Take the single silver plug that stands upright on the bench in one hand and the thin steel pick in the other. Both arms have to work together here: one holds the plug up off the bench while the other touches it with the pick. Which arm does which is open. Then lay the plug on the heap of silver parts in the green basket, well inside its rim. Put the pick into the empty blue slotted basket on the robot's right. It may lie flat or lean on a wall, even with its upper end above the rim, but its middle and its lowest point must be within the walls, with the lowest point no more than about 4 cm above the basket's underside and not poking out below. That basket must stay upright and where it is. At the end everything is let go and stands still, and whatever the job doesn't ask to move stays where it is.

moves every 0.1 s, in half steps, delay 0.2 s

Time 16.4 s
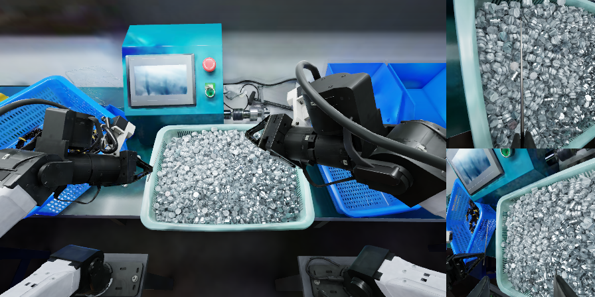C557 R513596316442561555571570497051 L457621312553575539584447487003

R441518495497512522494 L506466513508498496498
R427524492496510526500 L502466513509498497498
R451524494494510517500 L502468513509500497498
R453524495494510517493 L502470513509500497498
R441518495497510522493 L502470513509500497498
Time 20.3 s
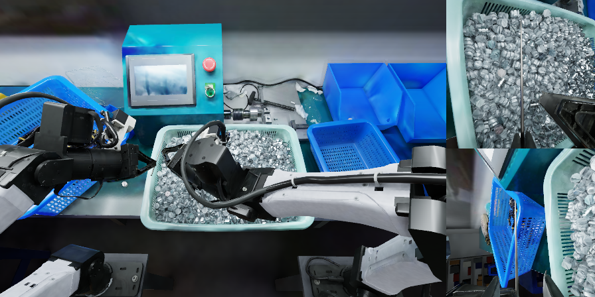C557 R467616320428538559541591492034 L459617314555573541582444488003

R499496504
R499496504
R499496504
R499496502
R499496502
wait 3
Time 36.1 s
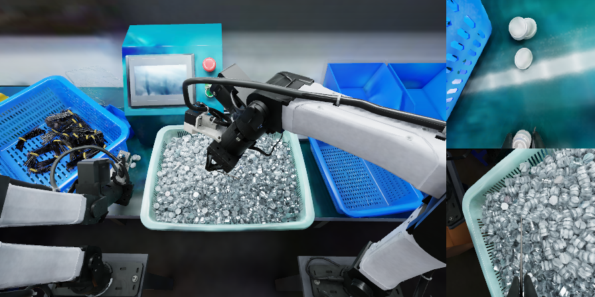C557 R491617310446583489541538583003 L420665323490579560595526482015

L501424515508500501500
L499400542521506501500
L501384547525510502500
L502384543524514504500
L502378543526526504500
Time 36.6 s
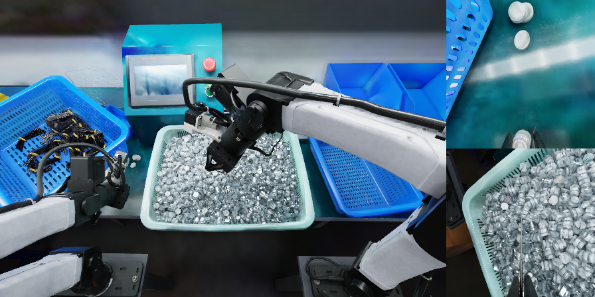C557 R491617310446583489541538583003 L419657318489584553594525479015

L504378537526536504500
L509396537524536504500
L518392535528544505500
L520388528525550506500
L518400527525542506500
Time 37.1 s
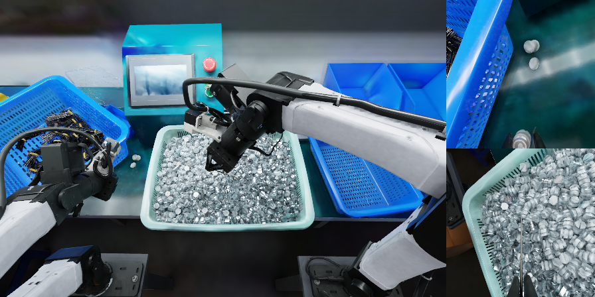C557 R491617310446583489541538583003 L418643320494580560591530469015

L535404529527546507500
L550414521525550506500
L561410520528554510500
L567404520531556508500
R497500501 L572406518530558510500
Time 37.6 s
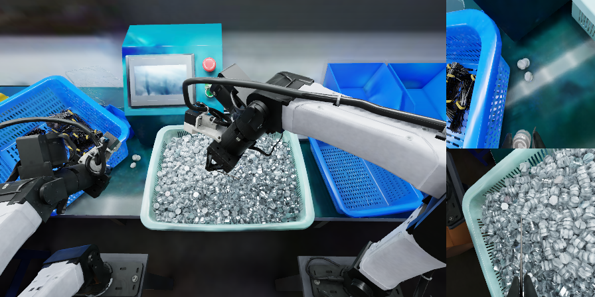C557 R491617310446583489541538583003 L422633321506576565580535451015

R495500503 L571406515528560510500
R490500505 L574410512529560508500
R482500509 L575412510531560508500
R477500513 L582428508529560508500
R470498515 L584438507529560508500
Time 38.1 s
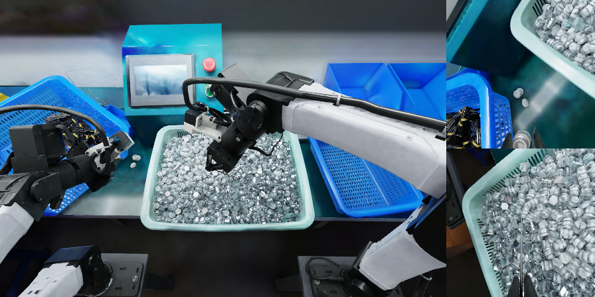C557 R491617310446583489541538583003 L434623323525570567555547431015

R465502518 L587448506529558508500
R465504518 L586450508529558508500
R468504514 L585454505527556507500
R470504509 L581458504525554506500
R473502506 L562454504523542501500
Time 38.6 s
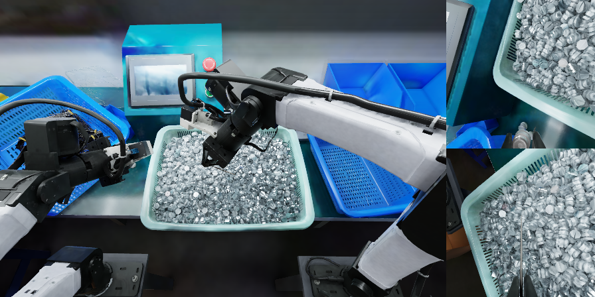C557 R488616313445583490542537583003 L448620323542565563528557423015

R476502502 L555450506523536499500
R478504501 L552448507522532499500
R478504501 L551450506522532499500
R478504501 L544450506520528498500
R480504502 L538450506518524496500
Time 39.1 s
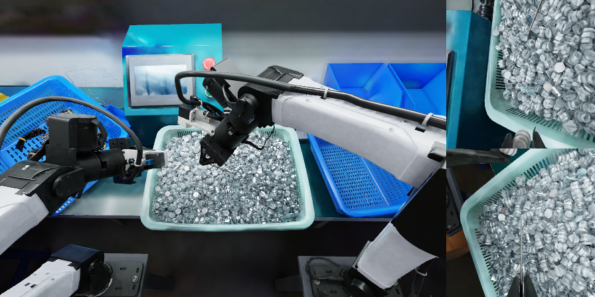C557 R487616314445583490542537583003 L457621323552565555507561421015

R480504502 L537450508518522496500
R480504502 L537450508516522495500
R480504502 L538452506516522495500
R480504502 L536450506516522495500
R483504501 L530450506515518492500
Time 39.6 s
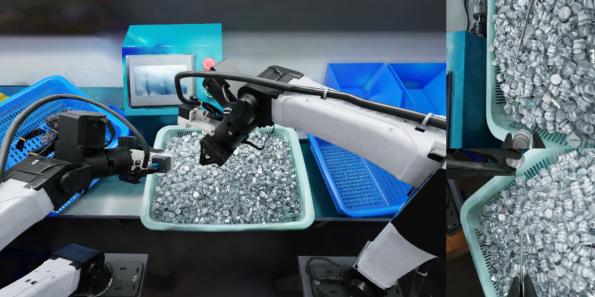C557 R487616314445583490542537583003 L461621323556565552497564423015

R489502501 L525450506515514492500
R496498501 L521452507513512492500
L519452506513510492500
L519452506513510492500
L519452506511508491500
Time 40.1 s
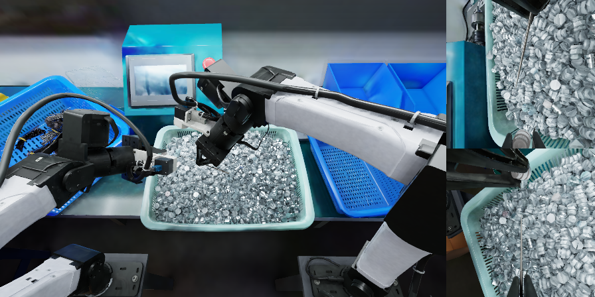C557 R485617314446583489542538583003 L463621323557565550493565424015

L519452506511508491500
L519452506511508491500
L518452508511508491500
L518452508511508491500
L518452508511508491500
L516452508511508491500
L517452506511508491500
L516462503511508493500
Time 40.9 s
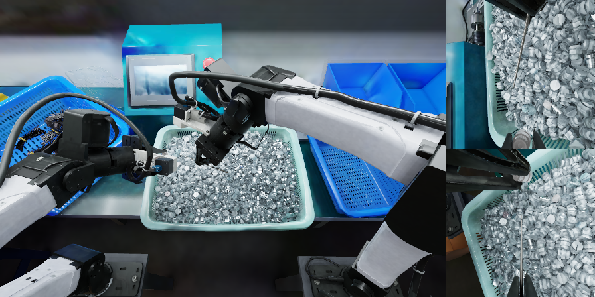C557 R485616314445583490542538583003 L464620323558564550492566425015

L512468502508506494500
L512468502508506494500
L512468502508506494500
L512468502508506494500
L512468502508506494500
L510474501506504494500
L506484500506502496500
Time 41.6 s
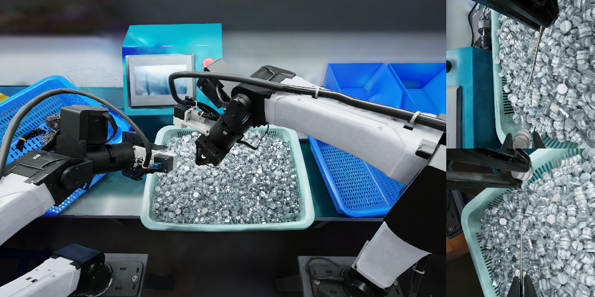C557 R485616314445583490542538583003 L465618324560563550492567426015

L503490499
L501494498
L501496498
hold
hold
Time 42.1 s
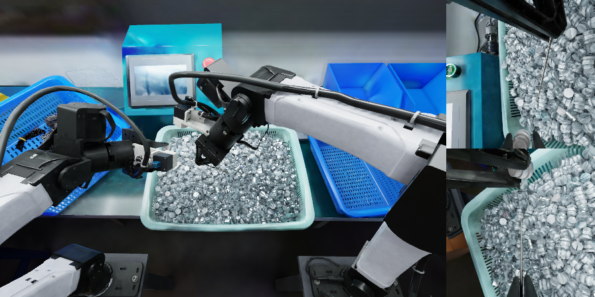C557 R485617314445583490542538583003 L466615324562560551492569428015

R495500503
R490498505
R487498506
R487496506
R487496508
R489496507
R489498509
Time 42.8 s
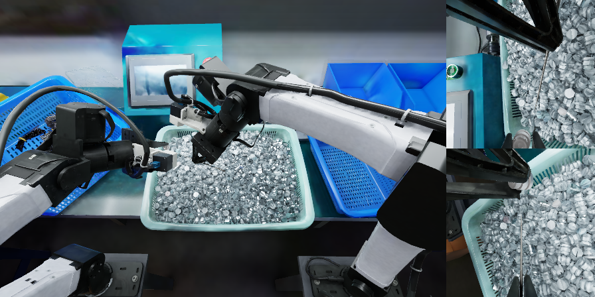C557 R482616315445583490541538583003 L466615324562560551492570429015

R487498506
R490498505
R492500504
R492500504
R492502506
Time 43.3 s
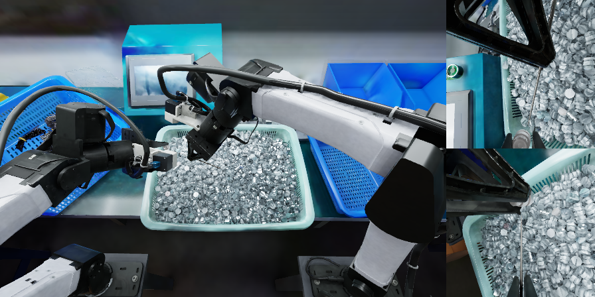C557 R480615317445583490541538583003 L466615324562560551492569428015

R490502505
R490502505
R490500505
R487500506
R485500506
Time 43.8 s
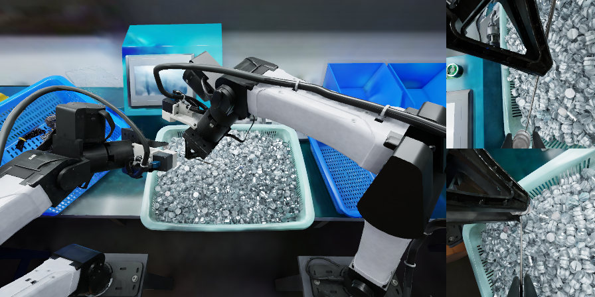C557 R478615318446583489542538583003 L465615324561560552493569428015

R500500500 L503500497
R500500500500500500498 L506500496
L506500496
L506500496
L504500495
R499498502 L504500495
L506500496
R499496504 L506500496
R501496504 L503500497
R503496505 L503500497
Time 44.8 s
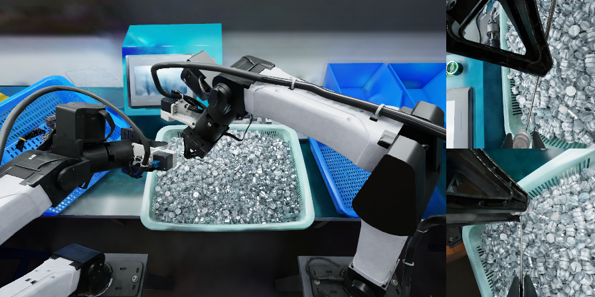C557 R478615318447584489542538582003 L465615324561560552493570428015

R524496498 L503502497
R546496490502502501498 L503502497
R573498491505510497498 L503502497
R590490501509516499498
R597486512511520497498 L497504501
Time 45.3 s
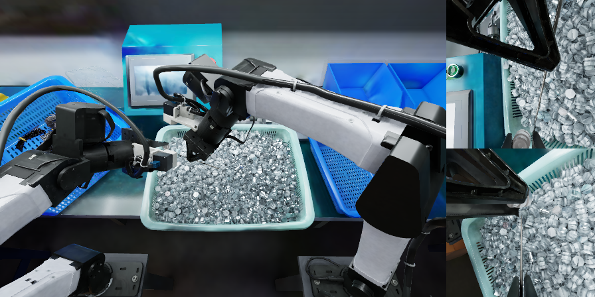C557 R482617315449585488544538581003 L466615324562559551493569428015

R600492517512522496498 L497504501
R598502516511524493498 L497504501
R602506517511526491498 L497504501
R576504513509520492498 L497504501
R578502513509520492498 L502506501495498503500
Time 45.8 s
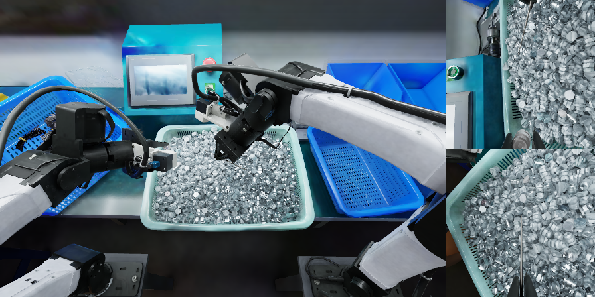C557 R500616318450587500556532577003 L466615324563559551493569428015

R585506512509522492498 L506510500491496501500
R601508515510526491498 L508512501487492500500
R576504511509520492498 L503510503489490503500
R576504511509520492498 L509514505485488501500
R585510510509522492498 L515516507478484501500
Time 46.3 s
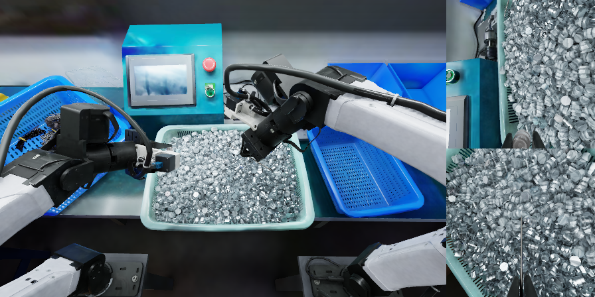C557 R513616320455589510566526570003 L468615323563560549493567426015

R601512513510526491498 L519518506475482500500
R577506509509518492498 L511506512481482500500
R575508508509516492498 L513502513481480500500
R584512507510518491498 L517504512479480499500
R599514508510522489498 L521508511477480501500
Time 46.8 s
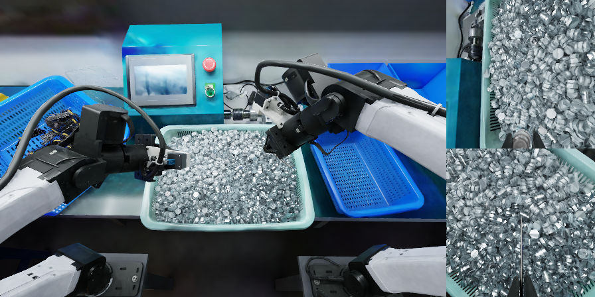C557 R527616323461590520577520561003 L472620321561566544497557418015

R575508504510516491498 L513504513483482501500
R575510504510516491498 L513504513483480501500
R585514505510518491498 L518504510481480500500
R599514508510522489498 L524508510477480501500
R575512504508514490498 L515504511481482500500
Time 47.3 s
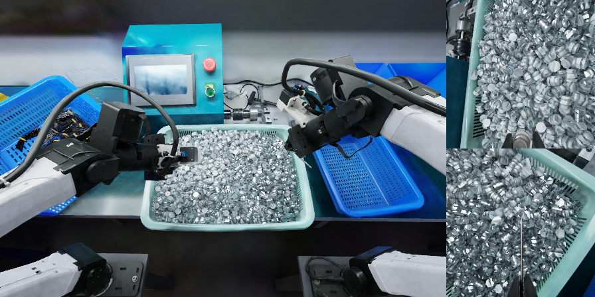C557 R541617325468590528585514551003 L477622321558571539505545411015

R573512501508514490498 L515504513481482500500
R582516502508516488498 L520506511481482500500
R596516503510520489498 L526508511477480499500
R572512499508514490498 L518506510483484501500
R570520498505512491498 L517504512481482500500
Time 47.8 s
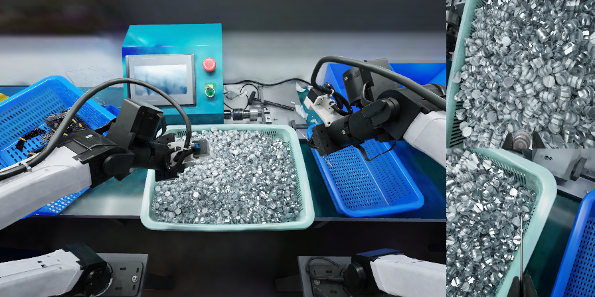C557 R557618328477590537592508538003 L482625320556576532512531406015

R576530500505512491498 L522506510481482500500
R589538498503516491498 L528510510477480499500
R562530491500508494498 L518506510483484501500
R558536492499506496498 L518506510483484501500
R565546494501506498498 L522506510481484500500
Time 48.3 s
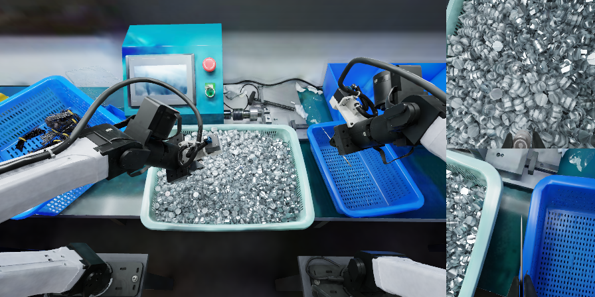C557 R573621331486589543597502526003 L487629320555580525522516404015

R574560493498508499498 L528510510477482499500
R551552487 L520508509481486500500
R546552488496502501498 L516504508485488499500
R553552493497504501498 L515500505488490498500
R568562493497506503498 L517500506488492498500
